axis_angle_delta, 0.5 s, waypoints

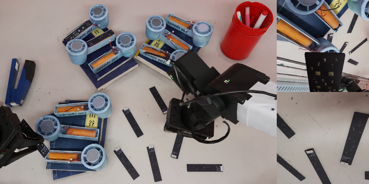R 194 -102 105, 0 27 -96, -20 -94 -27, 42. L 141 196 195, 14 -51 -85, 60 -64 48, 19. Camera -2 -3 711, 44 -2 -90, -2 -100 1

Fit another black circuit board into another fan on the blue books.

right position: -0.8 -1.3 -2.5; rotation: -0.87 0.07 -0.48 12.9; gripper: 4.4
left position: -1.2 0.7 -0.8; rotation: -0.04 0.56 0.83 33.2; gripper: 0.0
